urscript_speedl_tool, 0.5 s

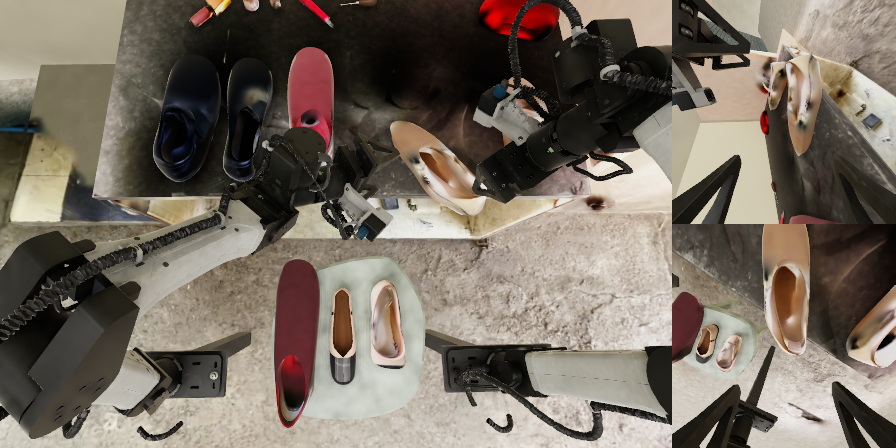R 275 473 199, -12 99 5, 82 7 56, 93. L 85 509 215, 87 37 32, -26 91 -33, 93. Camera 638, 1 97 23, 100 -1 0

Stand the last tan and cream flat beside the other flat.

speedl(in_tool([-0.002, 0.000, 0.087, -0.03, 0.04, -0.04]), a=5) # right
rq_move(3) # right
speedl(in_tool([-0.033, -0.040, -0.218, -0.09, -0.28, -0.74]), a=5) # left
rq_move(1) # left
